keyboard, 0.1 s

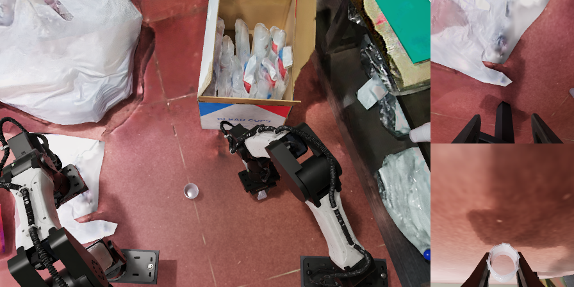R 132 1183 216, 13 92 -37, 94 1 35, 28. L -354 995 180, 0 100 1, 84 0 54, 55. Camera 1211, 0 96 30, 100 0 0

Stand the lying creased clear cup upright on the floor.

R> a10 r10 w8 i6 e1 j3 x6 L> x1
